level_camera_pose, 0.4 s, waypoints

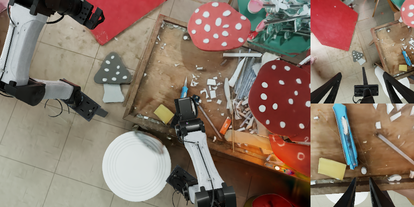R 120 960 68, 6 99 16, 92 0 -39, 30. L -211 701 412, 28 90 34, 79 -2 -61, 94. Camera 1010, 0 99 15, 100 0 0
R530740267506599516592500461030 L447675353528590534579498439094

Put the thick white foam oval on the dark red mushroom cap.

R530749266508599515591499459030 L447675353528590534579498439095
